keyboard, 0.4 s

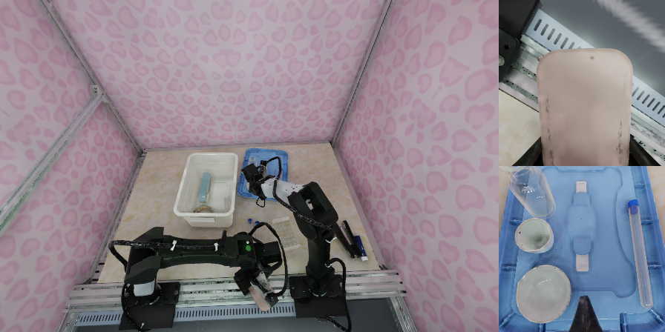R 35 831 563, 11 78 62, 99 -1 -16, 0. L -1 821 142, 14 96 -24, -80 -3 -59, 70. Camera 896, -2 77 63, 100 3 0

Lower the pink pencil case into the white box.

L> a48 r75 w73 i5 q33 j2 x11
